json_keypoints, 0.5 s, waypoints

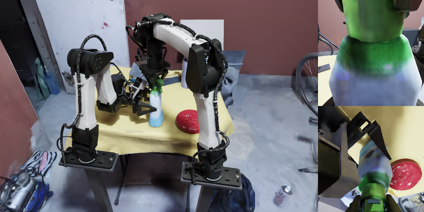R 243 13 201, 2 2 -100, 74 -67 0, 31. L 243 10 104, -4 -100 -3, -100 4 -1, 70. Camera -476 -117 721, 75 12 -66, 16 -99 0
{"right": {"points": [241.0, 11.0, 320.7, 224.1, 30.1, 200.7, 261.9, -4.3, 200.8]}, "left": {"points": [247.9, 130.2, 107.0, 198.2, 12.1, 103.2, 288.2, 8.5, 104.4]}}

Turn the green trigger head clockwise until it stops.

{"right": {"points": [241.5, 11.0, 313.7, 243.5, 23.5, 193.9, 243.4, 3.5, 193.5]}, "left": {"points": [247.6, 130.5, 102.4, 220.0, 11.2, 98.5, 269.7, 10.1, 97.5]}}
